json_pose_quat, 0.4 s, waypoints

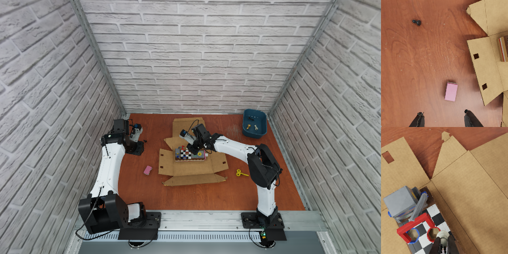R 370 69 106, 33 53 -78, 87 -49 3, 8. L 294 328 203, 41 -7 -91, -18 -98 -1, 38. Camera -124 64 901, 63 -1 -78, 0 -100 1
{"right": {"position": [0.370, 0.069, 0.106], "rotation": [0.154, -0.813, -0.479, -0.293], "gripper": 0.008}, "left": {"position": [0.294, 0.328, 0.203], "rotation": [0.015, 0.974, -0.087, 0.210], "gripper": 0.038}}

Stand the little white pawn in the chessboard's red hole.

{"right": {"position": [0.361, 0.071, 0.082], "rotation": [0.155, -0.817, -0.486, -0.269], "gripper": 0.005}, "left": {"rotation": [0.015, 0.974, -0.087, 0.211]}}
